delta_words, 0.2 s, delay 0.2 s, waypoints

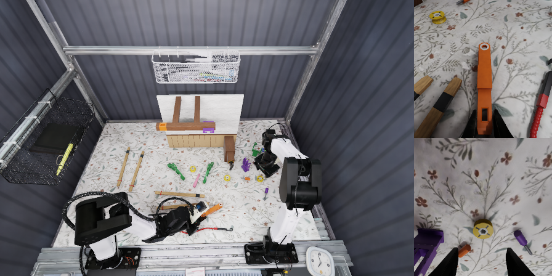R 270 830 471, 2 100 0, 56 -1 -83, 52. L -20 876 282, 70 58 41, 50 1 -87, 16. Camera 891, 0 77 64, 100 0 0

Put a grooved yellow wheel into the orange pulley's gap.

R left 3 down 15 near 1 ccw 1 tipleft 1 open 1 L left 1 down 1 tipaway 0 close 1
